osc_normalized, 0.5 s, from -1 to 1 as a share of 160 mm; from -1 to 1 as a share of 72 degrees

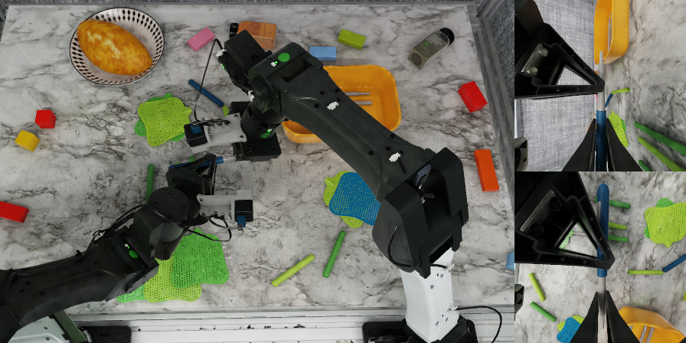R 316 10 133, -10 32 -94, 97 22 -3, 9. L 301 62 127, 86 -40 -33, -36 -1 -93, 12. Camera 6 -4 850, 36 -2 -93, -2 -100 2

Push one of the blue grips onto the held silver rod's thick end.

[0.048, -0.090, -0.059, -0.024, -0.003, -0.007, 1.00, 0.020, 0.056, -0.043, 0.010, 0.003, 0.011, 0.88]
